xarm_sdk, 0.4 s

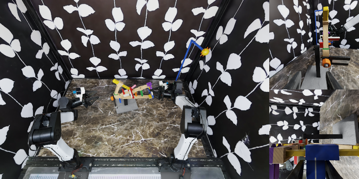R 431 -180 200, 28 95 -13, 2 -14 -99, 38. L 370 203 240, 41 -90 9, -90 -42 -7, 44. Camera -118 -48 892, 64 -1 -77, 0 -100 1
right.set_servo_cartesian([431.2, -180.0, 199.6, -97.5, -3.5, -15.8])
right.set_gripper_position(348)
left.set_servo_cartesian([370.4, 203.3, 240.3, -36.3, -83.3, 151.1])
left.set_gripper_position(400)

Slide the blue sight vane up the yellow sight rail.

right.set_servo_cartesian([431.4, -177.7, 207.2, -97.1, -5.0, -14.8])
right.set_gripper_position(340)
left.set_servo_cartesian([370.5, 203.3, 240.5, -35.9, -83.2, 150.9])
left.set_gripper_position(403)
